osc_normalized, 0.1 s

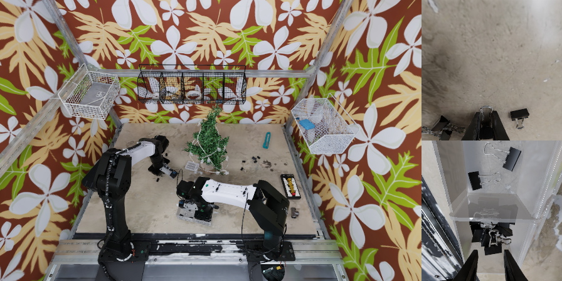R 140 -35 60, -2 -8 -100, 98 -19 -1, 30. L 368 214 14, -3 2 -100, -85 52 4, 11. Camera -116 -51 891, 64 0 -77, 0 -100 0

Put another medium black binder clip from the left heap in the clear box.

[-0.001, -0.065, 0.034, 0.000, 0.001, -0.060, 0.36, -0.064, -0.028, 0.060, -0.015, 0.010, 0.031, 1.00]
